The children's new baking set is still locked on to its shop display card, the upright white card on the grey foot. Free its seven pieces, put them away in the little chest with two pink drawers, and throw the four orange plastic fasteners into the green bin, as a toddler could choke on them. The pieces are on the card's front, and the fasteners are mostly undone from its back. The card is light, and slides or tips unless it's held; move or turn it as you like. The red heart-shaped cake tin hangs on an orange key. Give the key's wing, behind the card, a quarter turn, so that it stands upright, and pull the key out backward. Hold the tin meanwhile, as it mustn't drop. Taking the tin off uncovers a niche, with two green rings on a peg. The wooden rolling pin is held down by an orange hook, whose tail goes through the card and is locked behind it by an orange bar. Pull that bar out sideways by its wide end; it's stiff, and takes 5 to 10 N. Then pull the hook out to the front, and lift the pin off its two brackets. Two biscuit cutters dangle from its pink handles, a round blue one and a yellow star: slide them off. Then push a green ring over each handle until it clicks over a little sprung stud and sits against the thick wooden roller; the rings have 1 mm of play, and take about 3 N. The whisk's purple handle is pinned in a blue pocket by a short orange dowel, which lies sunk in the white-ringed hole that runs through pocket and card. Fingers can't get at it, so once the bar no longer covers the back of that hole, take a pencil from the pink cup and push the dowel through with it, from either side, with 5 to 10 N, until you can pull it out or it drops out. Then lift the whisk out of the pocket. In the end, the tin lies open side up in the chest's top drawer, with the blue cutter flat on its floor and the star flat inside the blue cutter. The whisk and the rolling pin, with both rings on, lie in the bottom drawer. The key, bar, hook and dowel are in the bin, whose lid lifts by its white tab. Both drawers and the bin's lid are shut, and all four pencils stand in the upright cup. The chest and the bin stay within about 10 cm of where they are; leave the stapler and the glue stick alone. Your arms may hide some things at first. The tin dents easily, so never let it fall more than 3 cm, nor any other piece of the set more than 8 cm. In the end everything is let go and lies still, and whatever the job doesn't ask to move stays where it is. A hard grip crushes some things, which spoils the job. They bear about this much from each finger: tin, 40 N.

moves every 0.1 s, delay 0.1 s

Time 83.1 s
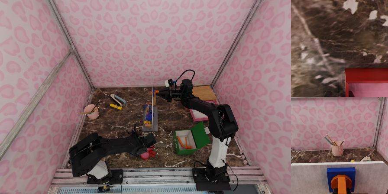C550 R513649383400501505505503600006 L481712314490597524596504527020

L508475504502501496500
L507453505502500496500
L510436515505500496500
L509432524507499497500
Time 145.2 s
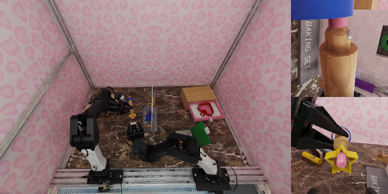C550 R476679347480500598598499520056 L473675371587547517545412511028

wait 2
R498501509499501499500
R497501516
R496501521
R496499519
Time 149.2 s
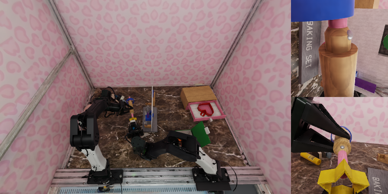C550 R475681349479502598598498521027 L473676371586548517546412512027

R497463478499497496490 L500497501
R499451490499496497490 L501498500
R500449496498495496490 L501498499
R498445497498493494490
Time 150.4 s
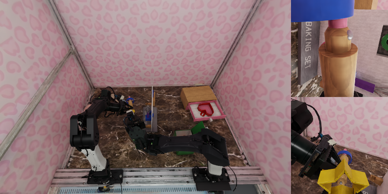C550 R476651346468513594593487534027 L473675371587547517546412511027

R519462514495497501490 L498506494505508509490
R522461513495497502490 L497512491505509511490
R526466513494498502490 L496516488504510512490
R531466517492498501490 L495516487506512514490
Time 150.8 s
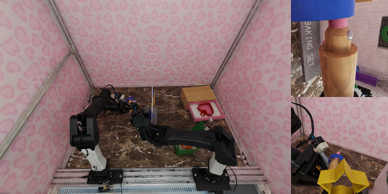C550 R482644352467519593593487535027 L472674369585550514550414501027

R526468513494499503490 L496514490505510512490
R529469513494499504490 L496514488505511512490
R531473513493500503490 L496514485505512512490
R535474516492500503490 L496514484506514513490
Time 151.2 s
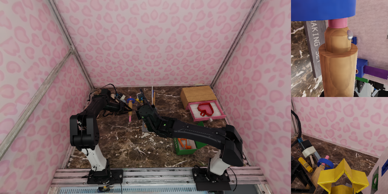C550 R490639359469526591593490535027 L471676367582556510557418491027

R530473512494500504490 L496512486505512512490
R532475510494501504490 L496511485505512512490
R534477510493501504490 L495510484506513512490
R539477514492502504490 L494510481507514513490
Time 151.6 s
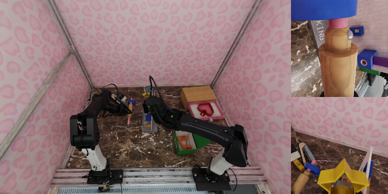C550 R499636365472533590594493532027 L470678363578562506562424480027

R533478510494502504490 L495507484506512511490
R534479508493503505490 L495505482507513511490
R535482507492503505490 L494503479507514511490
R540483509491504505490 L494503476508515512490
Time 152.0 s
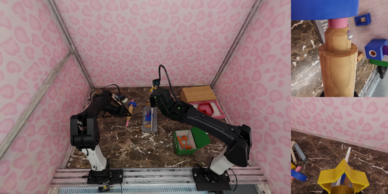C550 R509635372476541588596496528027 L469680360574567502565430470027

R534483506494503504490 L495503478506512511490
R534485504494503504490 L495504476505513511490
R536487504493504504490 L494505475505514511490
R541487506491505505490 L493506473506516512490
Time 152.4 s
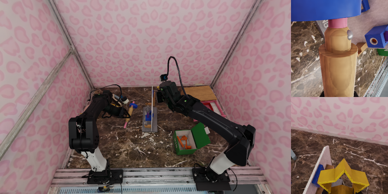C550 R520636377481549585598499522027 L468679357569572500565438457027

R534485504494505505490 L494506476504513510490
R533490502493505504490 L494504475504513510490
R533496502491505504490 L494504475505514511490
R539499505489506504490 L494504472505516512490
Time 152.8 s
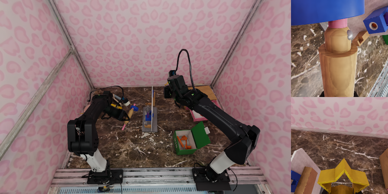C550 R532635381487556582599503514027 L467680352564577498564445446027

R532498504492505503490 L495503476504513510490
R529505503490505502490 L495503476504513510490
R529511502488505502490 L494503476504514510490
R535513505487507502490 L495503474505516511490
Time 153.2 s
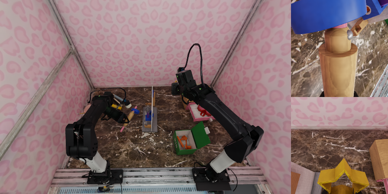C550 R543636384492563577600507505027 L467679348559581496561453436027

R530508503490506502490 L495502477503513510490
R528509500489506502490 L495502477504513510490
R529510500488506503490 L496502477504514511490
R535513501487507503490 L496501475505516512490
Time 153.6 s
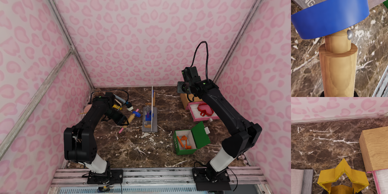C550 R554641387497572570600508495027 L467678344553584495555461426027

R528510499490506502490 L496501479503513510490
R526512496489505502490 L496501480503513510490
R526513496488505503490 L496501480504513510490
R532515498487507503490 L498499478505515511490
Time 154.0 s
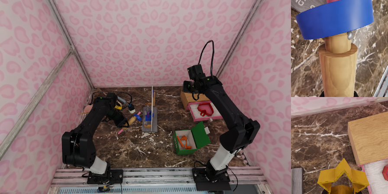C550 R564646389502579561599509486027 L468676340548588495548469418027

R539519498485509503490 L499496478507516511490
R538521495484509503490 L500496480507517512490
R533521493484507503490 L500497482507516512490
R533522490484507504490 L501496484507516512490
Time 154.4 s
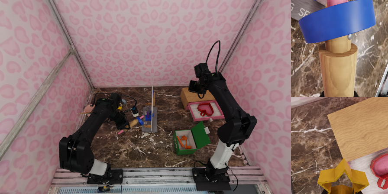C550 R577653390506587549596508474027 L470674336542591496536479409027

R532522488484507504490 L501493487508516511490
R531522488484507504490 L502490490509516510490
R530522487484506504490 L503488493511516510490
R530524486483506505490 L505486494512516510490
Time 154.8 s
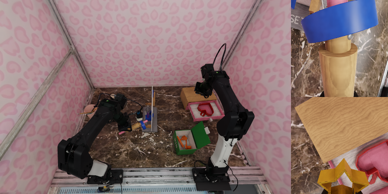C550 R589661390508594534593506463027 L474672333535594496522488403027

R529523484483506505490 L505487495511515509490
R528524483482505505490 L507486497511515509490
R527525481482505506490 L508486499512515509490
R524523480482504506490 L508486499512515509490
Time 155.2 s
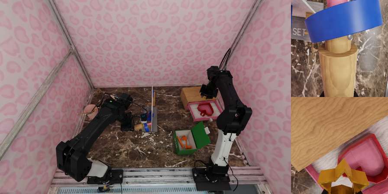C550 R601670388506598519588504453027 L478668331531595501507499400027

R519528480484502506490 L509486501512514508490
R514532481486501505490 L510486503512514508490
R510535482488499505490 L511487504512514508490
R504525487491498504490 L515487507513515508490
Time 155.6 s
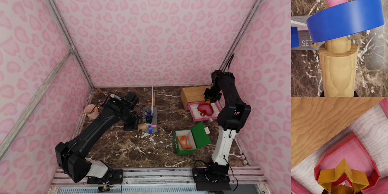C550 R608680384503600504585500447027 L484662330529595507492510401027

R501514493495498503490 L516488508513515508490
R498504496498497502490 L515489509512514507490
R497499495499497502490 L512491509511511506490
R497499494498497502490 L508493509509509506490
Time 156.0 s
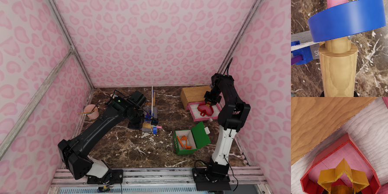C550 R610685383501600501584499446027 L491657331529595513477520405027

R497499493498497502490 L507495509508507505490
R497498493498498502490 L506496509507506505490
R498498494 L504497508507505505490
R499497495 L505497507507505505490
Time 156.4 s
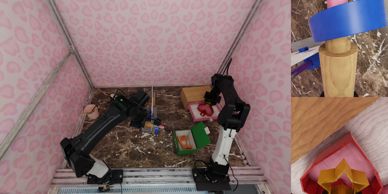C550 R609685383500600500585500448027 L494655333529594516470525408027

R500497496 L505497507506505504490
R500497498 L505496507506505504490
R500497499 L503498507505503504490
R500497500 L500500506505502504490
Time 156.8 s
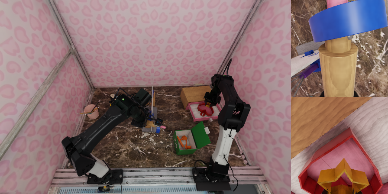C550 R609685382499600498586500448027 L496653333530594518465528410027

R500497500 L499502505504501504490
R500497500 L498502505503501504490
R500497501 L498502505503500504490
R500497501 L498502505503500504490
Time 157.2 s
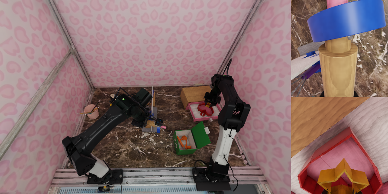C550 R609685382499600498586500448027 L497653334530594518464528411027

R500497501 L499502504503500504490
R500497501 L499500503502500502490
R500497501
R500497501
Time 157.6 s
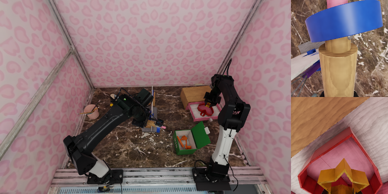C550 R609685382499600498586500448027 L496654334527594520463529412027

R500497501
R500498501
hold
hold
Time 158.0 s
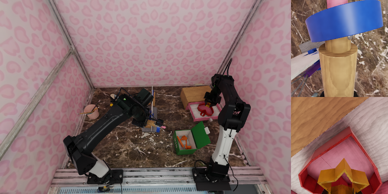C550 R609685382499600498586500448027 L496654335526594521463530412027

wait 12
R501505499
R501511499501500499490
R500515498
R501517499502501499490
R501515502503501499490
R501514503503501499490
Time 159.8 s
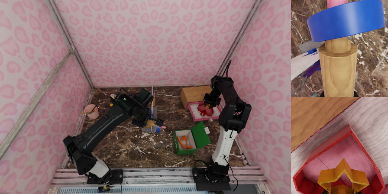C550 R609688380499600499585500448027 L496654335527594520463530412027

R501512503503500499490
R502513502
R502512502
R501510502
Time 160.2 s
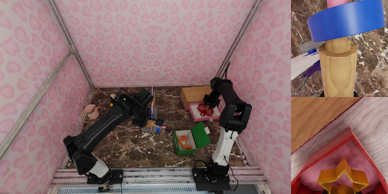C550 R609691381499600500585501448027 L496654335527594520463530412027

R501507502
R501506500
R501506499
R501506499
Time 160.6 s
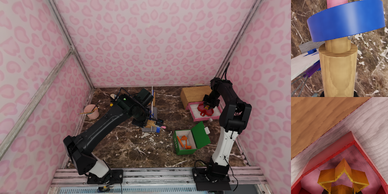C550 R609691381499600502585501448027 L496654335527594520463530412027

R501505499
R501504499
R500503499
hold
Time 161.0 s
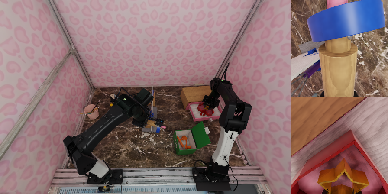C550 R609693381499600501585501448027 L496654335527594520463530412027

hold
hold
hold
hold
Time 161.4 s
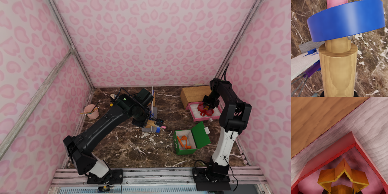C550 R609693381499600501585501448027 L496654335527594520463530412027

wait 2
R501501501501501499490
R502503501
R502502501
R502501502
R502501502
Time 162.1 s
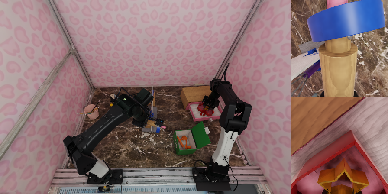C550 R609693381500600502585501448027 L496654335527594520463530412027

R502501501
hold
hold
hold
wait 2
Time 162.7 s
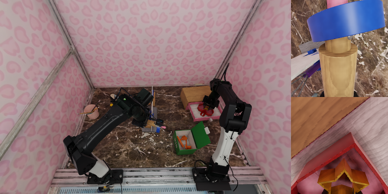C550 R609693381500600502585501448027 L496654335527594520463530412027

hold
R500501500500501500514
R500501500500501500508
R500501500500500500505
R500500499
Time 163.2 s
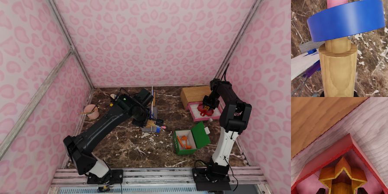C550 R609693381500600502585501447036 L496654335527594520463530412027

hold
hold
hold
R500485500
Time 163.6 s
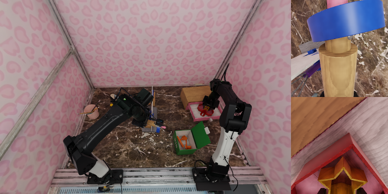C550 R609694381500600502585501447035 L496654335527594520463530412027

R500471500
R495459500502499501500
R490455497503498502500
R476464487505494506500
R465470483507491508500
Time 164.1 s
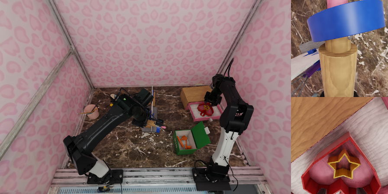C550 R609683382501600507585503447035 L496654335527594520463530412027

R462477484509490509500
R456481489511488510494
R455485492513487510494
R457488494513488510500
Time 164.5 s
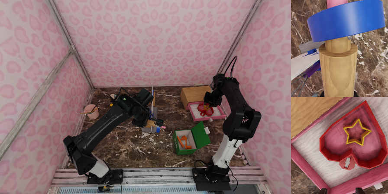C550 R600675375494599514588512453031 L496654335527594520463530412027

R456486494515487510500
R455485494517487510500
R457486494516487509500
R456486493517487509500
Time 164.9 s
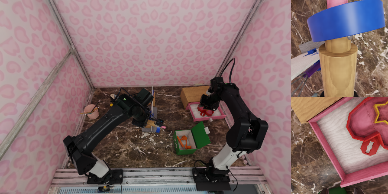C550 R588671369485596525590523464030 L496654335527594520463530412027

R455486493517486509500
R459489493516487509500
R458488492517487509500
R457488490518487510500
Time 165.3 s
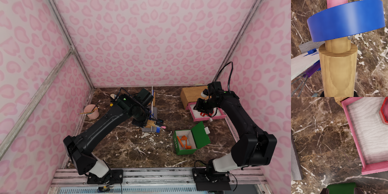C550 R577668362476590535592533478030 L496654335527594520463530412027

R460490491516488509500
R460488491517488510500
R459487490517488511500
R464490492515489511500
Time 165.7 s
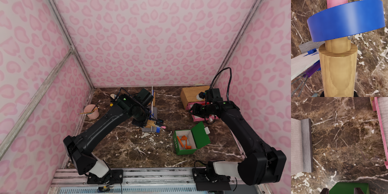C550 R567666356466583545591541494030 L496654335527594520463530412027

R462487489516488512500
R461486488517487513500
R465488490514489511500
R465485488516488512500
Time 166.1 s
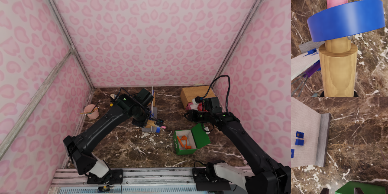C550 R558666349454573551587548509030 L496654335527594520463530412027

R463484487517487514500
R469488489514489512500
R469484487515488513500
R467481486517487514500
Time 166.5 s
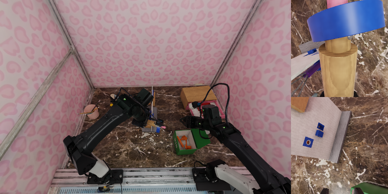C550 R550664342443562554581553524030 L496654335527594520463530412027

R464481478518484516500
R464478475519483517500
R472477486515487514500
R475477487514488514500
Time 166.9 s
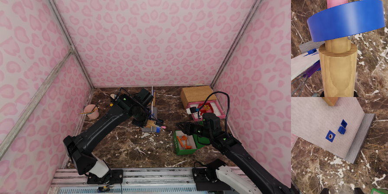C550 R542663334430547554570558542030 L496654335527594520463530412027

R477477488513489513500
R478482484512488512500
R482481488510490510500
R485481490510491509500
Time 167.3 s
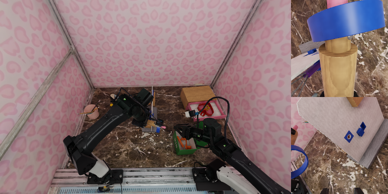C550 R537660329422535551561559553030 L496654335527594520463530412027

R486483491509492509500
R487485489508492508500
R487486490507492507500
R488485491507492507500
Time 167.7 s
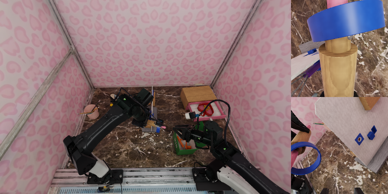C550 R535658327418527549555559559030 L496654335527594520463530412027

R488486491507492507500
R489487490507493507500
R490488492506493506500
R491488494505495505500
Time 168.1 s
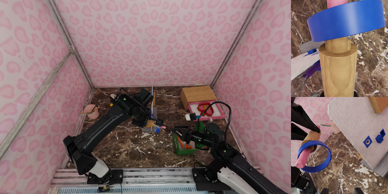C550 R534656324414521547550558564030 L496654335527594520463530412027

R492489497504496504500
R493491498503496503500
R494492499503497502500
R495493499503497502500
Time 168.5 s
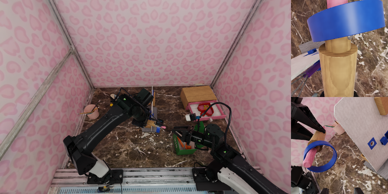C550 R533655323413519546548558566030 L496654335527594520463530412027

R495494499502497502500
R496496499501498501500
R497497499
R499498499
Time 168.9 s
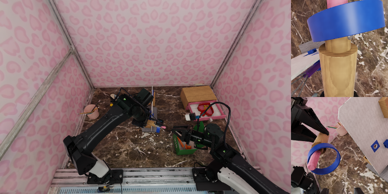C550 R532654323412517545546558568030 L496654335527594520463530412027

R500498500
R500498500
R500498500
R500498500
R501498501
R501498501
R501498501
R501498501
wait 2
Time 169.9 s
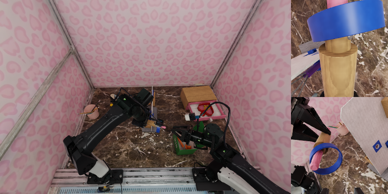C550 R532653323412516544545557568030 L496654334527594520463530412027

hold
hold
R488505507501495503495
R477508513502492506495
R470510516502489508500
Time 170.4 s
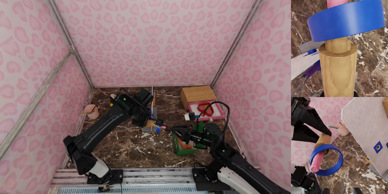C550 R530653324411516543544558569027 L496654334527594520463530412027

R476508510503491508500
R481497505506493508500
R483488501508494509500
R482491501506495507500
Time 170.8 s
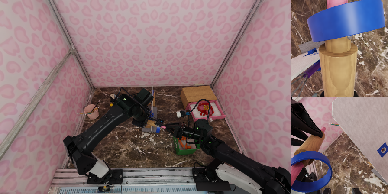C550 R523659330408514537537561570025 L496654334527594520463530412027

R484496501504496505500
R487495501504497504500
R490494501504498504500
R490494502503498503500
